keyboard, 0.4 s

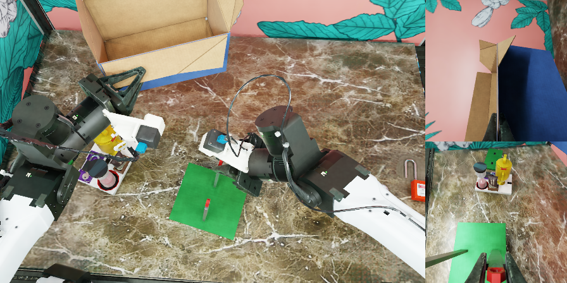R -1 661 254, -73 63 26, 30 -4 95, 20. L -138 517 364, 66 -1 76, 2 100 -1, 3. Camera 873, -2 91 42, 100 2 0

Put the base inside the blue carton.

R> d19 f7 w27 k5 e17 l1 x15 L> d1 f1 x3
